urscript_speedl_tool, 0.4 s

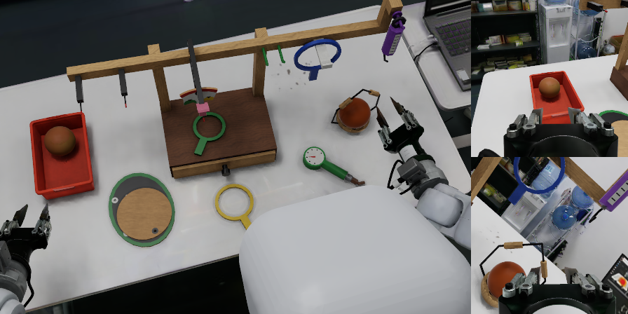R 347 1166 701, -23 20 95, 70 -65 31, 38. L -412 1135 435, -3 53 85, 100 0 4, 41. Camera 1314, 0 90 44, 100 0 0

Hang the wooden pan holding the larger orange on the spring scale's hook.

speedl(in_tool([-0.023, -0.021, 0.005, -0.08, -0.01, -0.12]), a=5) # right
rq_move(158) # right
speedl(in_tool([0.000, 0.000, 0.000, 0.00, 0.00, 0.00]), a=5) # left
rq_move(142) # left
